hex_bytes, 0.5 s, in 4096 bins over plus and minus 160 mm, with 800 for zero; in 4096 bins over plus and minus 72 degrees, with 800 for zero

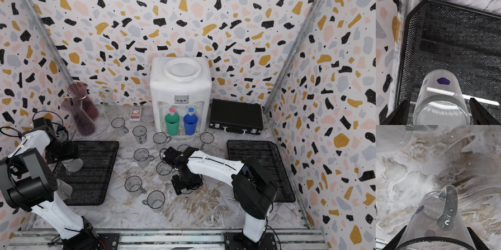R 21 812 332, 1 100 0, 92 -1 40, 71. L -526 798 459, -7 97 25, 96 0 28, 81. Camera 872, 3 76 65, 100 -4 0

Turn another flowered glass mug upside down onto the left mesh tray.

85B72A3C39E68CC7C273DA699FA3BD673A076F2000
